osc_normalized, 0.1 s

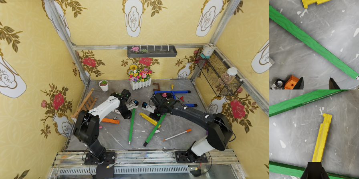R 252 -56 127, 20 34 -92, 89 -45 2, 17. L 259 122 112, -2 -24 -97, -84 -52 14, 38. Camera -140 64 889, 65 0 -76, -1 -100 -1

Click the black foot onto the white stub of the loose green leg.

[0.053, 0.038, 0.124, 0.161, -0.028, -0.048, 1.00, -0.077, -0.036, -0.076, 0.025, -0.068, 0.196, 0.09]
